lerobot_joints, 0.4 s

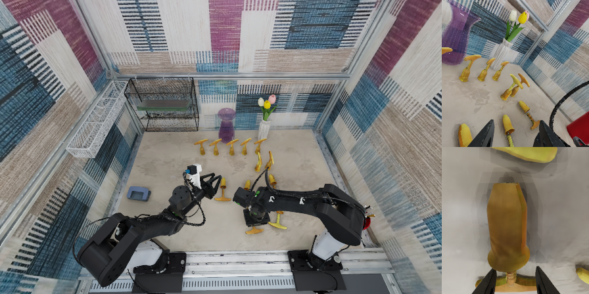R joints 56 97 53 -47 1 49, 148 -85 22, -2 -2 -100, 14 -99 2, 38. L joints -34 73 13 59 10 -32, 285 82 195, 72 -69 -3, -57 -62 55, 44. Camera -113 60 883, 63 0 -78, -1 -100 -1
{"right_j1.pos": 56.1, "right_j2.pos": 96.7, "right_j3.pos": 53.0, "right_j4.pos": -47.2, "right_j5.pos": 0.6, "right_j6.pos": 48.5, "right_grip.pos": 41, "left_j1.pos": -33.7, "left_j2.pos": 73.1, "left_j3.pos": 13.4, "left_j4.pos": 59.0, "left_j5.pos": 9.7, "left_j6.pos": -32.1, "left_grip.pos": 48}

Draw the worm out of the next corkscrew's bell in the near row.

{"right_j1.pos": 56.0, "right_j2.pos": 99.5, "right_j3.pos": 50.5, "right_j4.pos": -41.2, "right_j5.pos": 0.6, "right_j6.pos": 48.4, "right_grip.pos": 0, "left_j1.pos": -33.7, "left_j2.pos": 73.1, "left_j3.pos": 13.4, "left_j4.pos": 59.0, "left_j5.pos": 9.7, "left_j6.pos": -32.1, "left_grip.pos": 48}
